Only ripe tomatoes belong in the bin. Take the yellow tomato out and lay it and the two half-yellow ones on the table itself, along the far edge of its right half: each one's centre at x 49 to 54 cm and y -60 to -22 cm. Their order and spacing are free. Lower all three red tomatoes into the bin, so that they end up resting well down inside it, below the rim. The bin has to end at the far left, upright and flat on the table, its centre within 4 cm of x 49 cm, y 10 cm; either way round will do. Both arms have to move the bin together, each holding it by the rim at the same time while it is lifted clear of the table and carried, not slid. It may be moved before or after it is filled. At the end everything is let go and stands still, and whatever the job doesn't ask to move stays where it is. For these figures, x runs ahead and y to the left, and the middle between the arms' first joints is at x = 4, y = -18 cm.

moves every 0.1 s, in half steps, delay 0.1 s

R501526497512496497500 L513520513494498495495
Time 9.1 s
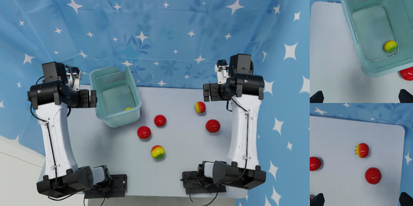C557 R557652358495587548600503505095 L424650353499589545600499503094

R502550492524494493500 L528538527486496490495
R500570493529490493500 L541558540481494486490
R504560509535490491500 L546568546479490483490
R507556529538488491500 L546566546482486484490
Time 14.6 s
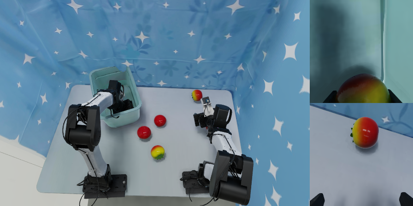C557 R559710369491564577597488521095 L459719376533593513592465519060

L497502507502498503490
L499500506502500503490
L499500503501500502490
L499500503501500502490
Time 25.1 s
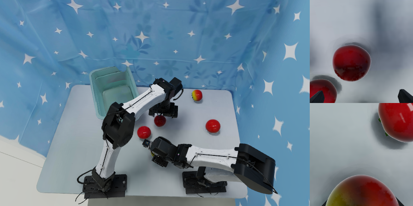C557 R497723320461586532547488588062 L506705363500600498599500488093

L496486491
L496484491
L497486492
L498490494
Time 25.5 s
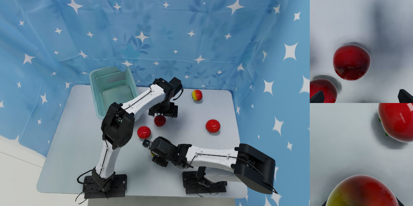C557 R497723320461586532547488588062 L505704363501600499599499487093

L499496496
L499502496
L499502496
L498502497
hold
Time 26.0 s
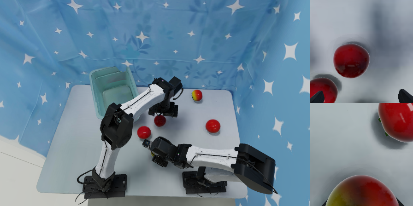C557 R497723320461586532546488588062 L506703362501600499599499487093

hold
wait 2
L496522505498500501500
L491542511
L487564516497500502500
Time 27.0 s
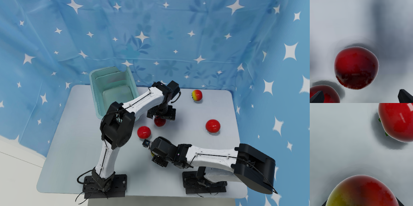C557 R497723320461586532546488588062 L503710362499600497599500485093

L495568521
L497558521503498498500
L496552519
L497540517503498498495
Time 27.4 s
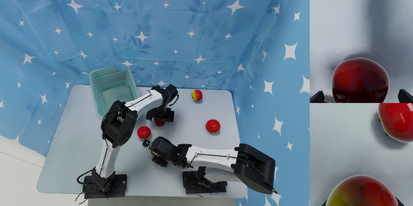C557 R497723320460586532546488588062 L502718363499600497599500485093

L498532516502498499495
L497526514502498499490
L496524512500498500490
L495524511498498501490
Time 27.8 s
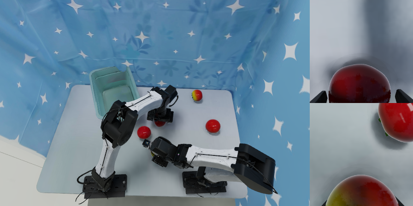C557 R497723320460586532546488588062 L502720363500600499599499485086

L494522509498496501490
L496520508498498501490
L498514504498498501490
L498506501500500500490
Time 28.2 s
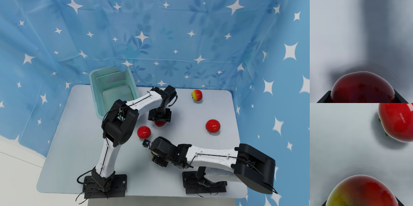C557 R497723320460586532546488588062 L501722365500600498599500485069

L500502500500500500490
L500500500500500500490
L500500500500500500490
L500500500500500500490
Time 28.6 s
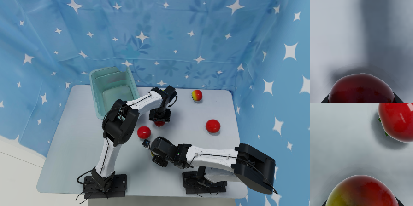C557 R497723320460586532546488588062 L501723365500600498599500486063

L500500500500500500495
L500500500500500500495
L503472501502500499495
L504440502505498497505
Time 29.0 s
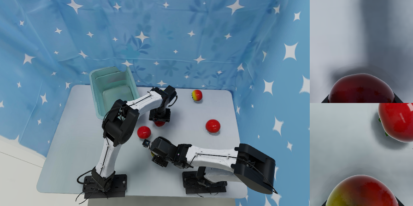C557 R497723320460586532546488588062 L501723365500600498599500486062

L507424503507498496500
R501492497 L508396504508496494500
R501482497501500502500 L505374504512494492500
R501472497501500504500 L502360499512492492500
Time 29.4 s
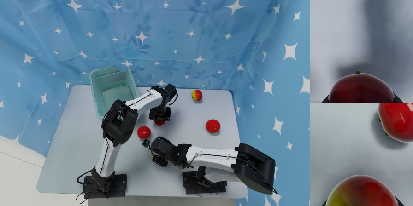C557 R497723320461586532546488588062 L502718365500600498599500486062

R500472500 L499382496510494493500
R508464512501502502500 L492388491507492496500
R516458520499502498500 L485392488505490497500
R524448528499502496500 L480380489505486494500
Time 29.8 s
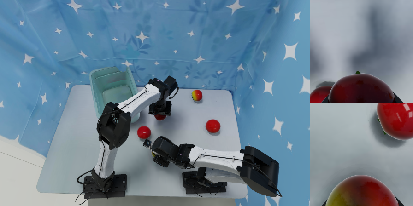C557 R498720320460586532547489588062 L502704366503600502599497488062

R519458521 L483392492507488493500
R520468523 L476386492509486492500
R525476529499498496500 L469388490507486493500
R525472541 L466380489507486493500
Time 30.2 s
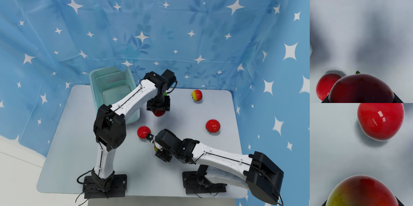C557 R502715324462587533549489586062 L500693366505600504600496492062

R511470531 L471396489507488493500
R509470535501494502500 L459400489509488492500
R511472541 L446406488507486493500
R515474550501498502500 L439406493507486493500
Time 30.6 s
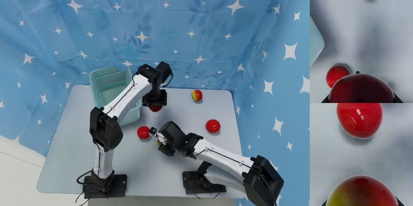C557 R506713330464587533551489585062 L495682366506600506600494498062

R519476560 L432422503506486491500
R521476566501496502500 L426444505503488493500
R523474576 L421462505500488493500
R521474580504494502500 L421478508497492495500
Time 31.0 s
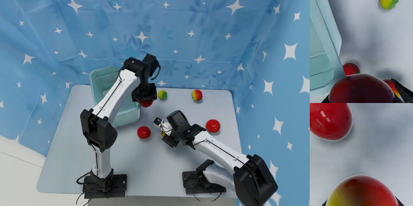C557 R511711341466588534555489583062 L483675370506600507599493508062

R519476581505492504500 L422488507497494495500
R517478583505492504500 L424492506495496496500
R515480586506494505500 L428504505492496496500
R512480589506494505500 L433514504492496496500
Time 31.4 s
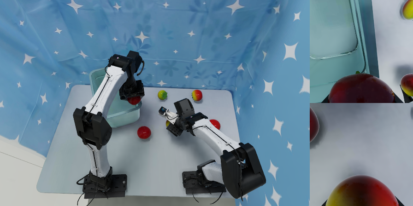C557 R517710353467588533556490582062 L469677374506600504599494516062

R511482591506496505500 L437528504489496498500
R511484591508496504500 L451546502486496497500
R512486593508496504500 L463558506489496498500
R512490593506498505500 L469570504486496497500
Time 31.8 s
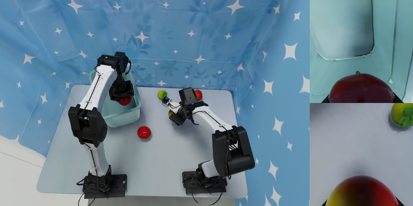C557 R521710367467588534557490581062 L457683375505600497598496521062

R512494593505498504500 L478576503489494498500
R511496594505500504500 L482576502491494497500
R511498591505500504500 L487578499492494498500
R511502591505500504500 L493574500492494498500
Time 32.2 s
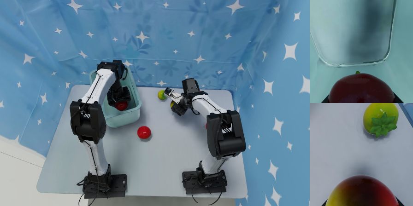C557 R524712381468588535559490580062 L452696375504599489597499525062

R511508591 L496574501493494497500
R511510587504500502500 L496570501496492498500
R506508569 L497554499498494497500
R504512555 L499544503499494498500
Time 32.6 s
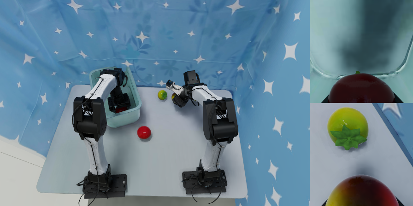C557 R526715395468588536560489579062 L450710373504598483596501527062

R500514546502500503500 L503538505501494497500
R500518543 L504536502499494498500
R501516538 L503530498498494497500
R500506529 L503518501499494498500
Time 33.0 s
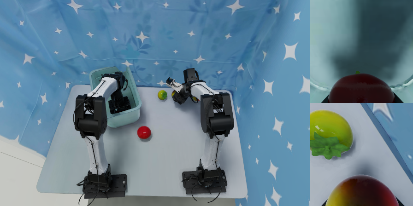C557 R527719401469588536561489579062 L449717373504598482596501528062

R498504526 L502514499501494497500
R495504521505500504500 L504512499
R495508521 L505514497
R495510518 L505514497
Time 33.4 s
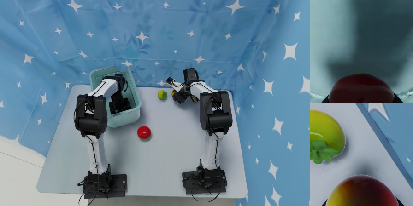C557 R527720404469587537561489578062 L449720373504598482596501529062

R494514516 L505514497
R494514516503500505500 L505514497
R493510514 L506508498
R493504512 L506506498
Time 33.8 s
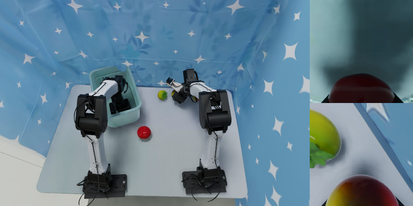C557 R527722405469587538561488578062 L449722373504598483596501529062

R495504506 L506506498
R495506503 L506506498
R496506501 L506506498
R496504501 L504506499
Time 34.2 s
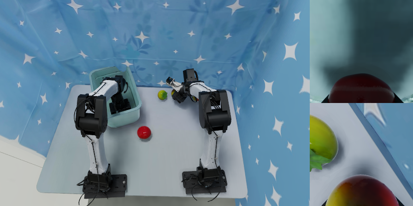C557 R527722406468586540561487578062 L449722373504598483596501529062

L503506498
L503504498
L503504498
L503504498
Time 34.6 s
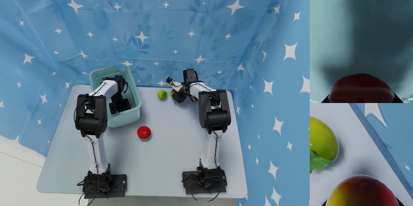C557 R526723407467586540561487578062 L449722373505598483595501531062

L503504498
L503504498
L503504498
R502504499 L503504498
R502502499 L503504498
R503502498 L503504498
R502504496 L503504498
R502502496 L503504498
